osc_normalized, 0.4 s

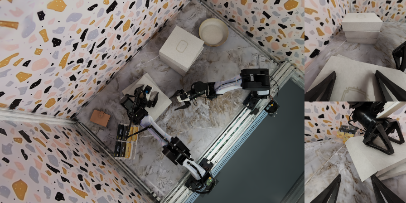R 370 75 74, 44 86 -26, 89 -45 -1, 69. L 524 102 101, 15 -89 -43, -99 -16 -1, 90. Camera 367 282 1164, 10 -13 -99, -79 -62 0

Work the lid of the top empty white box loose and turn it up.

[-0.008, 0.024, 0.104, 0.083, -0.086, 0.047, -0.49, 0.000, 0.000, 0.000, 0.000, -0.001, -0.001, -0.91]
